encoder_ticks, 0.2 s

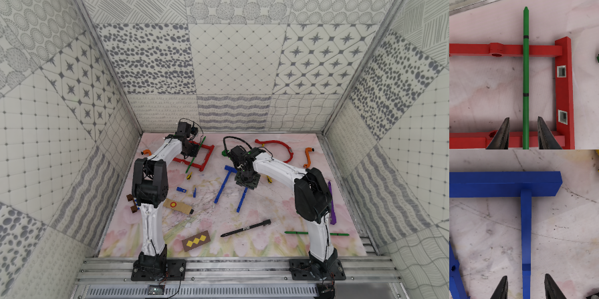R joints 40 119 99 -65 6 62, 332 -51 68, 11 -4 -99, -38 -92 0, 39. L joints -8 125 101 -37 3 9, 530 222 78, 47 -14 -87, -31 -95 -2, 30. Camera -118 57 881, 64 -1 -77, 0 -100 0
2502,3405,3173,1308,2120,2751,39,1953,3469,3198,1632,2086,2152,30

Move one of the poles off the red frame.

2502,3405,3169,1312,2118,2748,38,1953,3469,3198,1632,2086,2152,31
